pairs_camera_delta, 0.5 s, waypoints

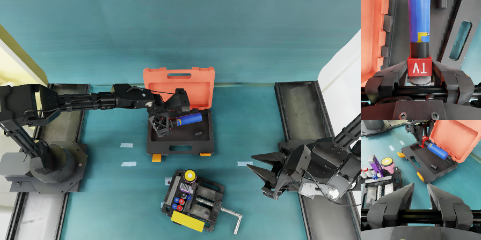R 218 128 682, -75 -25 62, 54 -77 34, 24. L -55 15 872, 21 37 90, 24 88 -42, 40. Camera 873, -2 -42 -91

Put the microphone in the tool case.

R: position x=+0 y=+0 z=+0 rotation rx=-0.2 ry=+0.0 rz=+0.0 grip=-1 | L: position x=+9 y=-7 z=+1 rotation rx=+0.6 ry=+1.2 rz=-0.6 grip=-40
